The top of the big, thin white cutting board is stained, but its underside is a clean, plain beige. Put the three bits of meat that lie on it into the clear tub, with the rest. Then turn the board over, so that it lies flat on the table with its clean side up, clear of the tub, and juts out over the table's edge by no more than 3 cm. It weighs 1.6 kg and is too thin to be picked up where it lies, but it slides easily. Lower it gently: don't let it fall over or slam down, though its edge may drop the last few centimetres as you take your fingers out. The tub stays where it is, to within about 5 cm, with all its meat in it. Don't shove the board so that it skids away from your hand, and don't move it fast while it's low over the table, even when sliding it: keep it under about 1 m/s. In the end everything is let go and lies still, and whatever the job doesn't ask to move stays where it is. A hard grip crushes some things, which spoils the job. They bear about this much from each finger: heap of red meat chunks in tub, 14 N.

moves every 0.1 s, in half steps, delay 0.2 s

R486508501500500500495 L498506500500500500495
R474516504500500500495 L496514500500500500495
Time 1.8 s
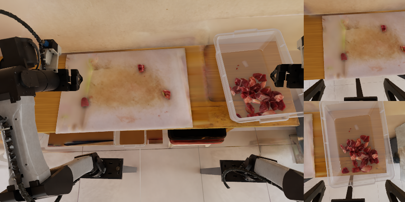C570 R594643318503588548600498496094 L418642322503588548600498498094

R441534509500500500495 L492530502500500500495
R419540513504502500495 L488536503502500500495
R393548518504502498495 L482546505504496500495
R384554525504504498495 L479550509504492500495
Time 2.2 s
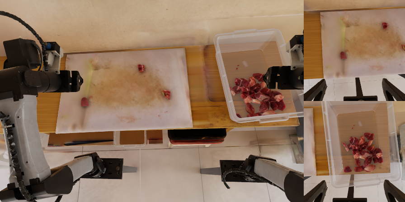C570 R585650319501590543600498501087 L417648322503590544600497499086

R378560531502506500495 L477564511504486500495
R378566535502510500495 L473574514502482502495
R375572541500510500495 L469580516502478502495
R373576541500510500495 L463580518502474504495
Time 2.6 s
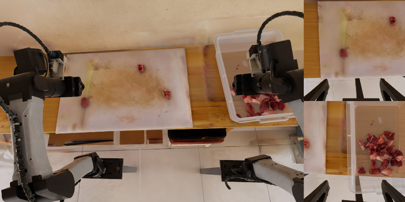C570 R562660320499592540600497509080 L414661321502592540600496504079

R371574540500510502495 L461578520502474504495
R370574538500508502495 L459580520502472504495
R368574538500506502495 L459582522502472504495
R364570538500504504495 L459590522498472504495
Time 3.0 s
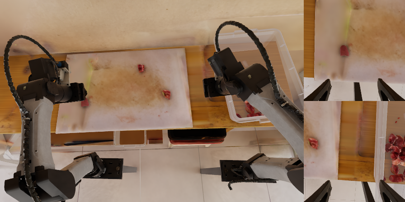C570 R540675323500594534599496512073 L410676321498593536599496515072

R359562542504502506495 L461588522498474504495
R355560542504502506495 L463582522500474504495
R368564538504502506495 L469568522504482504495
R382568537504504504495 L473556520506488504495
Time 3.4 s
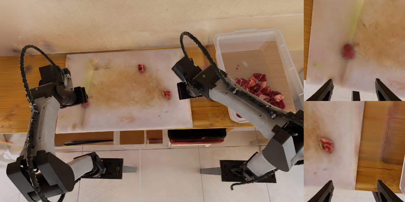C570 R518689327500595530599496515067 L406692322494595530597498526066

R422560529506506502495 L477542521506492504495
R448550527506506502495 L481532517506494504495
R475524521508506502495 L485518513506496504495
R487506519508506502495 L490508507504496504495
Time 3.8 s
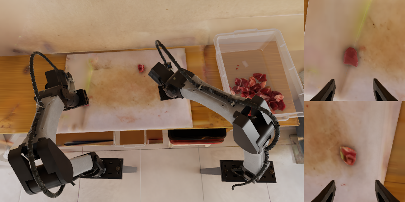C570 R504702330499596529599497516060 L404700324493595530596498530059

R491498514506504502495 L490502505502496504495
R495498510506504500495 L492502502
R496498508 L492504500
R498500508 L494504498
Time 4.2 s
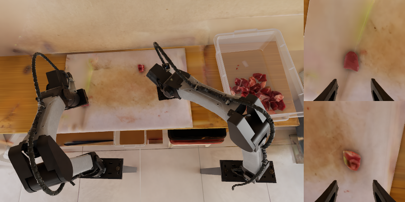C570 R502703331497595530599498514054 L403701325491594532595498530052

R498500506 L494504498
R498500504 L496504498
L498504498
hold
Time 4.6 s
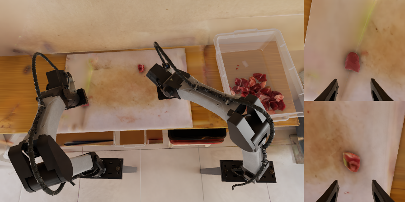C570 R502702332498595532599498513053 L403701325490594532595499531052

hold
hold
hold
R498510506498496500500 L496510506
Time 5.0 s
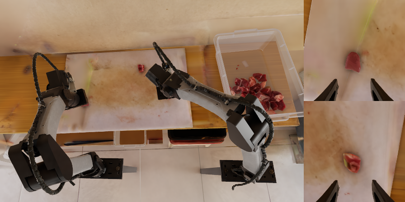C570 R502702332498595532599497513053 L402701325490594531595500531052

R495520512498492500500 L493520512
R493542518498488500500 L489542517
R493556520498482500500 L489558521502500500500
R495562516498482500500 L491560519
R502564508498486500500 L495554518
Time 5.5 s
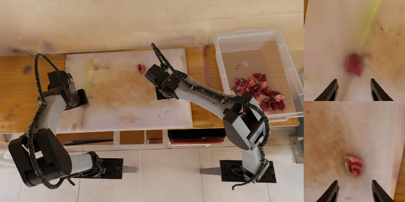C570 R500707334498594533599497516053 L401708326490595529595500533052

R504552500496490500500 L495534520508500500500
R504540498496492502500 L497520520508502500500
R502524498498494502500 L497506518508502500500
R506516496496494502500 L499500512506502500500
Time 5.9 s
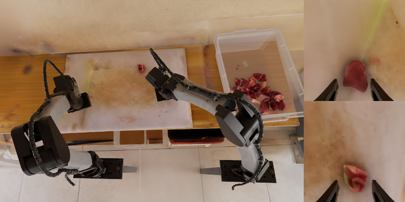C570 R500714335497594533598496520053 L401716327490595529594500533052

R508514494496496502500 L502498508
R508514494494496500500 L502498506
R510514493494496500500 L504498504
R510512493494496500500 L504498502
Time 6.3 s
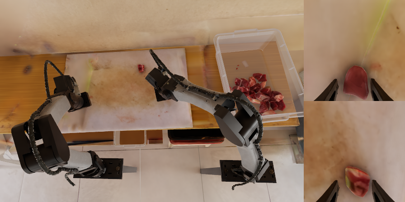C570 R499715336496594534598497520053 L400716328490595531594500533052

R510512493494496500500 L504498502
R506506494 L502498502
hold
hold
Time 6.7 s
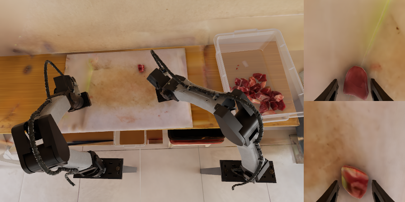C570 R501716335496595531598497522053 L400716328490594531594500533052

hold
hold
hold
hold
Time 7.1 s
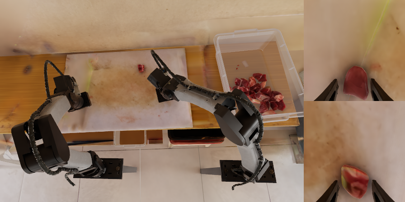C570 R500717334495595531597498522053 L400716328490594531595499533052

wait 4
R500496502502500500495 L500498502500500500495
R500496502502500500495 L500498502500500500495
R500496502502500500495 L500500502500500500495
R500496502502500500495 L500500502500500500495
R500496502502500500495 L500500502500500500495
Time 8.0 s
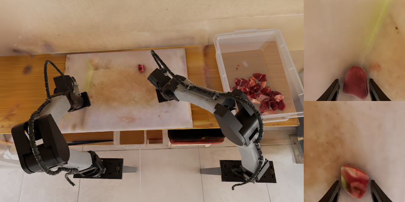C570 R501717334495595531597498522047 L400716328490594531595499533047

R500496502502500500495 L500500502500500500495
R500496502502500500495 L500498502500500500495
R500496502500500500495 L500500502500500500495
R500496502500500500495 L500500502500500500495
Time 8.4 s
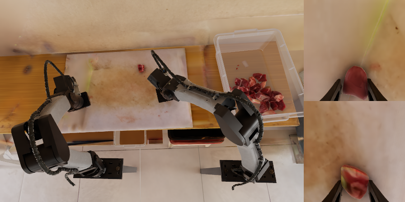C570 R500717334495595531597498522040 L400716328490594531595499532040

R500496502500500500495 L500500500500500502495
R500496502500500500495 L500500500500500502495
R500496500500500500495 L500500500500500500495
R500496500500500500495 L500500500500500500495
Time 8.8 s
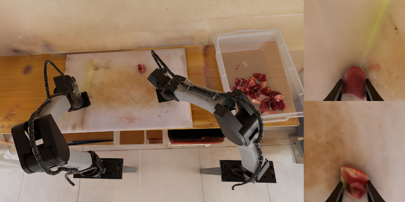C570 R501717334495595531597498522035 L400716328490594531595499532035

R500496502500500500495 L500500500500500500495
R500496502500500500495 L500500500500500500508
R500496500500500500495
R500496500500502500508
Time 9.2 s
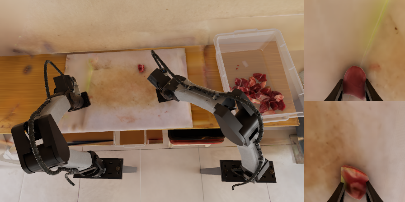C570 R501717334495595531597498523032 L400716328490594531595499532034

R500478502 L502484500
R502462502 L502468500
R521424509 L532442504
R543394515 L560418506
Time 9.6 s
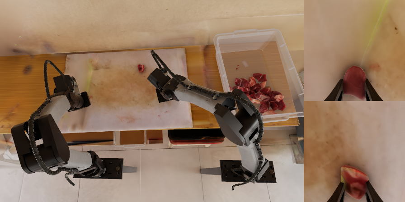C570 R500715335496595531597497523032 L400715328490595531595499532034

R587378527502504500500 L612428507502504500500
R618378535500506500500 L642450502500506500500
R642396534496506498500 L657482495496506500500
R646412533492506498500 L655496495494502502500
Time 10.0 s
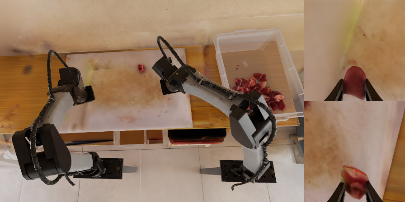C570 R511697340495594534598498518032 L416705333493594535597498524034

R646430531492502498500 L648496505498498502500
R646440531492500500500 L648500513498496504500
R650458533492500500500 L646502513500496504500
R650470539494498502500 L646500513500496504500
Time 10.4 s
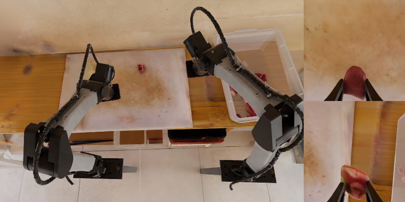C570 R537682349499594534599497510032 L446704334498594533599498513034

R650488541494498502500 L646500513502498504500
R648500543494496504500 L645500515500498504500
R638532546496496504500 L644502513500500506500
R629570548494494504500 L644502513500502506500
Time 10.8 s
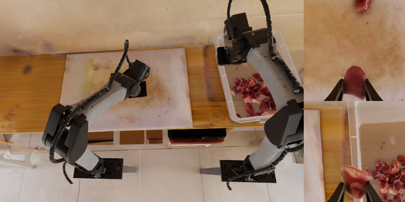C570 R567676357503594534600496502032 L474704337500594533600498506034

R580638537492494506500 L640506510500502508500
R538684530494494506500 L640512508500502508500
R501696522496494508500 L610538505497498510500
R482680529502492508500 L578564501497494510500
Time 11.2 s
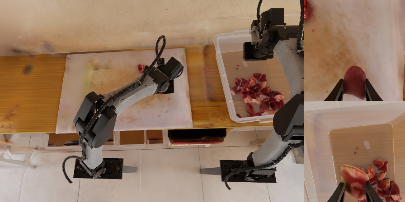C570 R588688360505595530600495498032 L503704341504594534600496499034

R484628537510494507500 L526570496495492512500
R486592535512496505500 L498562498497492512500
R486554529512496505500 L486534503502492508500
R485538521508496506500 L488512505504494506500
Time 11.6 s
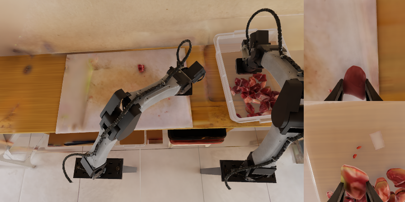C570 R587710360504596528600496500032 L515714340502595531600498498034

R485536511502496506500 L488508505504494504500
R484536503498496506500 L486508503504494506500
R484538499496496506500 L486510503504494506500
R484538499496496506500 L486510503504494506500
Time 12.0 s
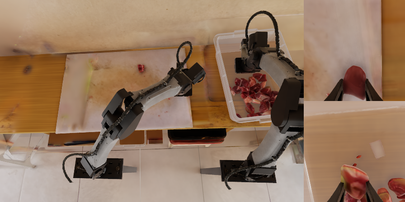C570 R587710363504594533600496500032 L515714340502595532600498499034

R486534495496496506500 L488510501502496506500
R488524495496498504500 L490510497
R492508500 L492510498
R496498504 L492510496
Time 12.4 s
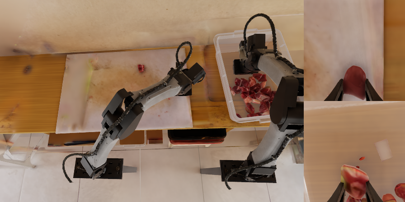C570 R586715362502595531600498501032 L515714341500594534600500501034

R500498504 L494508496
R502498502 L498504496
hold
hold
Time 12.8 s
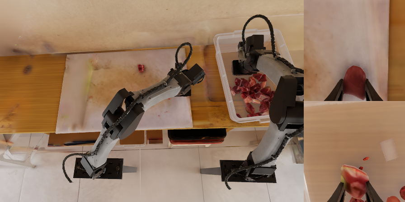C570 R585715363501595531600498502032 L514716341499594533600501501034

hold
R502484500500500500521 L498482500500500500516
R502470500500500500521 L496466500500500500516
R502436500500500500513 L472434498500500498510
R502406500 L450402499
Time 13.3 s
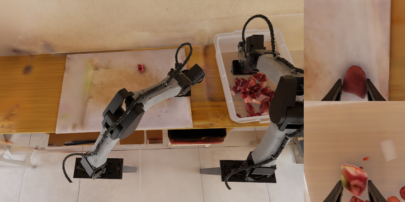C570 R585714363501595531600498502052 L513716340497595532600502501049

R500366496500502500500 L404382498504494494500
R499338488 L366372496508490494500
R472328470500504500500 L344384491508488494500
R445334453500506500500 L342402489508488494500
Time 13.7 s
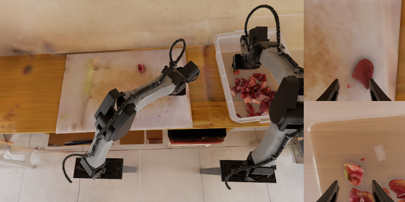C570 R585701366501595531600498502053 L500705339495595532600503505049

R404384430494508500500 L346414489508490496500
R381426419492510500500 L348420489508492496500
R373462414492512498500 L349420487508494496500
R377476419494516498500 L347420483508494496500
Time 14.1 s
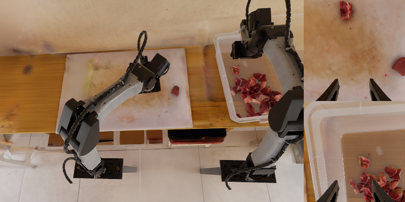C570 R570681362499594533600500504053 L473693337492594534599503516049

R384488421498520498500 L349422481506494496500
R388494427500522496500 L351426479506496496500
R394508432502522496500 L353432477504498498500
R396516438504522496500 L355434473504500498500
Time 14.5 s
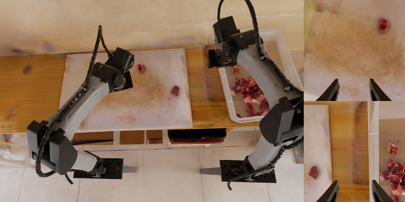C570 R545682351499596529600499504053 L445682336488592537596502528049

R403538442504522496500 L359434474504502498500
R405552452506524496500 L359432474504502496500
R418570465506522496500 L371434482506508496500
R429582476504520496500 L380434491510514497500
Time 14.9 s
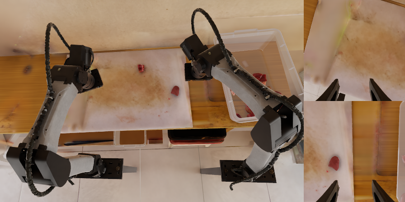C570 R525687340501596530600499501053 L418675332483592534593503538049

R460572492506518496500 L422460499510520497500
R482556507508516498500 L453486507508522496500
R501530512508512498500 L489498513508522496500
R509510515508510496500 L507496518508518496500
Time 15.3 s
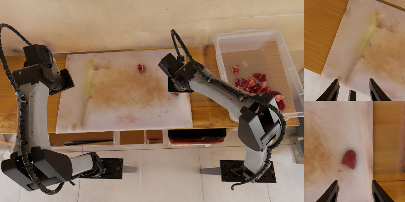C570 R513699335503596528600498497053 L398670330482592534592503540049

R511502511508508496500 L509490517510512497500
R514502507506506494500 L507488514510508497500
R516502505504506494500 L507488514510508497500
R516502503502506494500 L507488514510508497500
